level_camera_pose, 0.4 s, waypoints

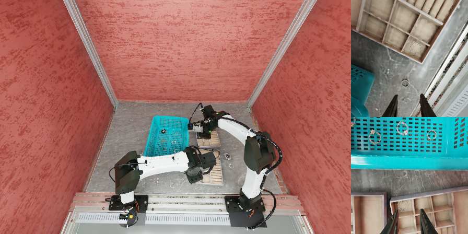R 151 779 482, -37 92 10, 8 -8 99, 31. L 92 774 237, 10 99 7, 36 3 -93, 31. Camera 880, 0 77 63, 100 0 0
R538695370463592510508492599031 L523694309510599507536503407031

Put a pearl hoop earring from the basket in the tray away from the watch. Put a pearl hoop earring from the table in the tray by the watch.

R524682369471596507511496599042 L490682317524594524554507416042
